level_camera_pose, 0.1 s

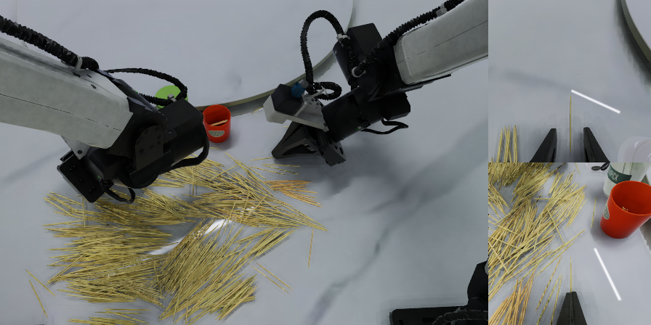R 68 517 346, -77 63 -13, -15 2 99, 0. L -234 506 321, -63 64 44, 59 3 80, 26. Camera 531, 2 85 53, 100 -2 0
R517629336423563487485502599000 L442626330437564544559503580026

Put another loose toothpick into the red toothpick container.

R515618338436576492494505600000 L441630330438565544559502580025
